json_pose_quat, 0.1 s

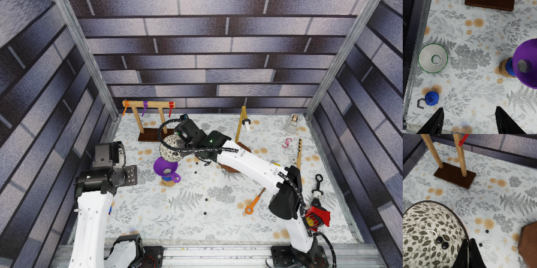R 370 122 232, 64 33 -70, 40 -91 -7, 5. L 229 336 222, 51 10 -86, 13 -99 -4, 60. Camera -120 59 893, 63 0 -78, 0 -100 0
{"right": {"position": [0.370, 0.122, 0.232], "rotation": [0.111, -0.904, -0.176, -0.373], "gripper": 0.005}, "left": {"position": [0.229, 0.336, 0.222], "rotation": [0.036, -0.962, -0.056, -0.265], "gripper": 0.060}}

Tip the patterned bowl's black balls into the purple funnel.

{"right": {"position": [0.409, 0.142, 0.239], "rotation": [0.129, -0.888, -0.165, -0.409], "gripper": 0.000}, "left": {"position": [0.239, 0.334, 0.229], "rotation": [0.021, -0.953, -0.061, -0.297], "gripper": 0.061}}
